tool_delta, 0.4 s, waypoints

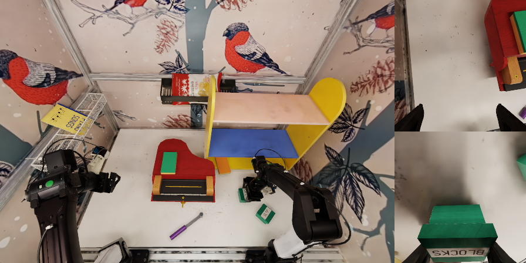R 269 834 317, -25 97 -4, 2 -3 -100, 64. L -335 591 287, 10 83 55, 99 -1 -17, 85. Camera 875, 2 75 67, 100 -2 0

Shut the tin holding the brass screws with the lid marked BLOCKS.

R508504498504500498459 L500500500501499499501
